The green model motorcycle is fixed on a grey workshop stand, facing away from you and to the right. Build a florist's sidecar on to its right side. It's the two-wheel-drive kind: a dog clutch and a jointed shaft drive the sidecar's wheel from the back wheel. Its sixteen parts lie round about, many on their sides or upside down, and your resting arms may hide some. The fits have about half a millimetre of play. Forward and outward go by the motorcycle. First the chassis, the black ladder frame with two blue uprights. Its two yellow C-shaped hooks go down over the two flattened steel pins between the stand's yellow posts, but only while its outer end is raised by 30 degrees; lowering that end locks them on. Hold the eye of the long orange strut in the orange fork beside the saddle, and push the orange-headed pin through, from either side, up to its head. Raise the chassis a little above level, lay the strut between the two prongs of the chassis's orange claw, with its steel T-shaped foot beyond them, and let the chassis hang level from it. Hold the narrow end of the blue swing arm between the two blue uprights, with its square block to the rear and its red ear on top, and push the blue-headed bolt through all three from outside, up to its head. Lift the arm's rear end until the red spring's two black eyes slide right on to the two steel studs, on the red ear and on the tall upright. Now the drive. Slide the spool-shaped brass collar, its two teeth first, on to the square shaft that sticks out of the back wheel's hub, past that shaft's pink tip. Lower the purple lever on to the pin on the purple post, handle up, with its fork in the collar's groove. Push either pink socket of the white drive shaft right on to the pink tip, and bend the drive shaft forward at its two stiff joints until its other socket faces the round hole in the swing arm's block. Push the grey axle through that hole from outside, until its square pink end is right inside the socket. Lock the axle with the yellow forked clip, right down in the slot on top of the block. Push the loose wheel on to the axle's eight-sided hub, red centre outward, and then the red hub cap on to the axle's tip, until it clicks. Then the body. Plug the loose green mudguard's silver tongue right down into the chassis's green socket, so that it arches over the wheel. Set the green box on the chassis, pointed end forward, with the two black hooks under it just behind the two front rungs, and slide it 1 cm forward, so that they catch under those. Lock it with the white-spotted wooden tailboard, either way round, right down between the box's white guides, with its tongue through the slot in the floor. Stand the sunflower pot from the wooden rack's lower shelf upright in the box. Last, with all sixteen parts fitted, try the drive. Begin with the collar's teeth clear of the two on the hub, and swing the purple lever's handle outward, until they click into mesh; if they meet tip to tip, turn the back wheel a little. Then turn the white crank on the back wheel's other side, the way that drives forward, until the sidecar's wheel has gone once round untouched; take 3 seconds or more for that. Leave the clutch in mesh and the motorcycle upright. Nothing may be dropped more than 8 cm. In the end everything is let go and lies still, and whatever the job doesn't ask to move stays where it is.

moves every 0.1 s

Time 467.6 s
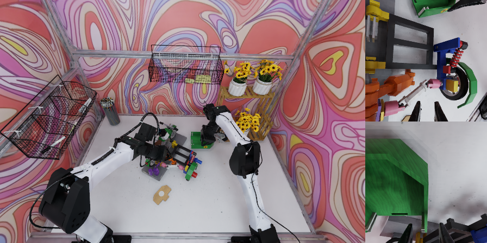C546 R532692388474597499500499400028 L489675354563575522576447462014

R501496499
R501496499
R500497499
R500497500
R500496500
R500496500
R500497500
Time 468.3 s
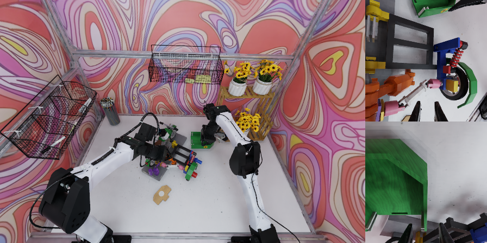C546 R532692387474597499500499400028 L489675354563575522576447462014

hold
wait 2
R497505502502500500500
R495511503
R494514504503500501500
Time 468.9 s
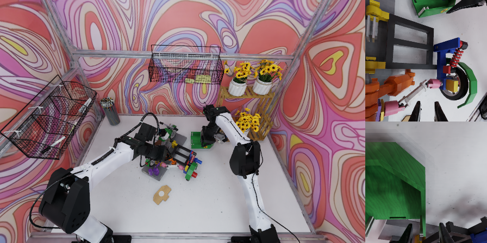C546 R532695387475597498500498400028 L489675354563575522576447462014

R494510507505500502500
R493506508505500502500
R493500509506500502500
R493499506504500502500
